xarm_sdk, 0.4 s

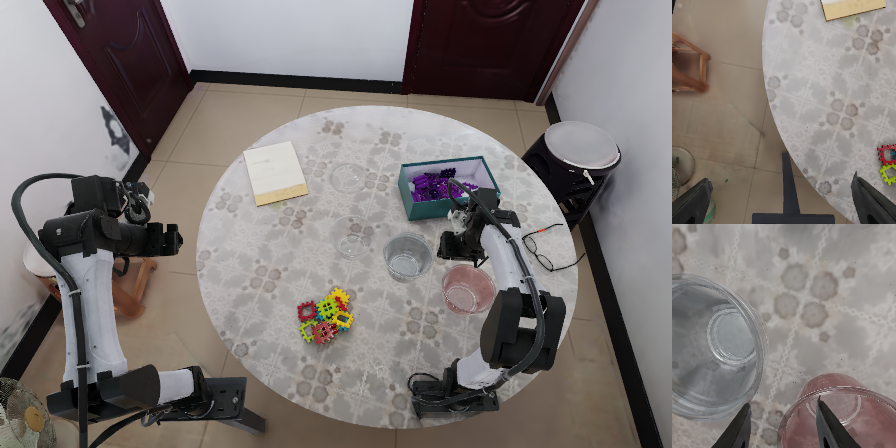R 325 -328 140, 26 16 -95, -1 -99 -16, 42. L 271 356 319, 47 -1 -88, 3 -100 3, 92. Camera -136 -34 980, 56 0 -83, -2 -100 -2
right.set_servo_cartesian([325.4, -327.6, 139.8, -170.2, -14.5, -2.8])
right.set_gripper_position(389)
left.set_servo_cartesian([271.4, 355.9, 318.9, 178.1, -28.2, 2.3])
left.set_gripper_position(850)

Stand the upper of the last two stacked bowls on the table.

right.set_servo_cartesian([342.1, -312.0, 130.2, -171.5, -15.6, -4.8])
right.set_gripper_position(403)
left.set_servo_cartesian([271.5, 355.9, 319.1, 178.1, -28.2, 2.3])
